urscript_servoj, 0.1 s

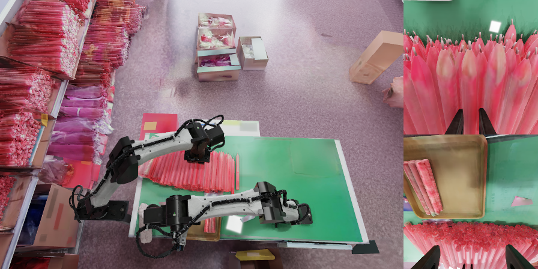R joints 96 125 118 -86 11 -78, -12 24 132, 20 -4 -98, 10 100 -2, 68. L joints -63 131 116 -76 0 -58, 202 -8 79, -1 1 -100, -8 -100 0, 16. Camera -126 -25 967, 46 0 -89, 2 -100 1
servoj([1.6781, 2.1844, 2.0571, -1.5063, 0.1948, -1.3610]) # right
rq_move(71) # right
servoj([-1.0947, 2.2823, 2.0219, -1.3199, 0.0084, -1.0100]) # left
rq_move(211) # left

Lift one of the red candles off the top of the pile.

servoj([1.6785, 2.1831, 2.0785, -1.5313, 0.2566, -1.3463]) # right
rq_move(69) # right
servoj([-1.0939, 2.2828, 2.0227, -1.3202, 0.0094, -1.0101]) # left
rq_move(213) # left
